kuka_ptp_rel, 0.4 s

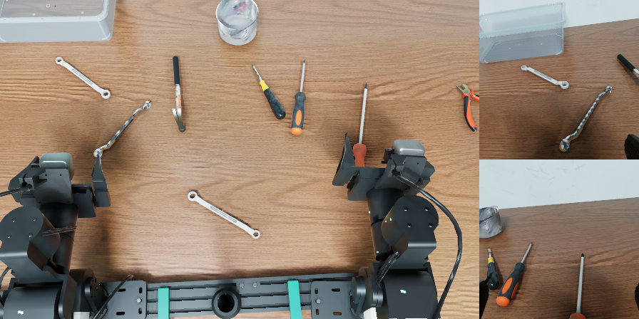R joints 1 9 4 -7 2 5, 245 -253 168, 98 -2 -20, -4 -100 -8, 100. L joints 0 1 7 -24 -3 8, 223 268 162, 96 9 -28, 5 -99 -14, 97. Camera -19 -32 841, 34 1 -94, -1 -100 -2

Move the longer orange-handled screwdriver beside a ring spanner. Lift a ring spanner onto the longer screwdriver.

R: PTP_REL {A1 -1.66, A2 13.15, A3 8.98, A4 -7.54, A5 -1.39, A6 0.41}
R: GRIP(92.1)
L: PTP_REL {A1 -10.30, A2 6.45, A3 5.44, A4 -7.34, A5 -0.48, A6 6.01}
L: GRIP(88.0)
